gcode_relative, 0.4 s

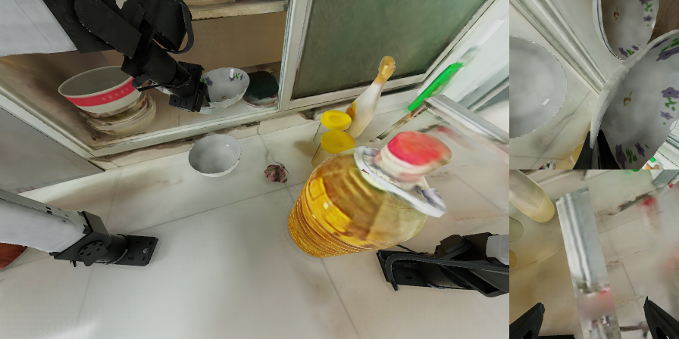R 271 -573 324, 48 -4 -88, -3 -100 3, 92. L 362 174 236, 60 -17 -78, 74 -25 62, 3. Camera -20 6 459, 56 6 -82, 6 -100 -3

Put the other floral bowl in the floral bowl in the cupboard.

T2 G91 G1 X45.4 Y-17.3 Z3.3 A0.1 B-2.5 C9.3 S0.0
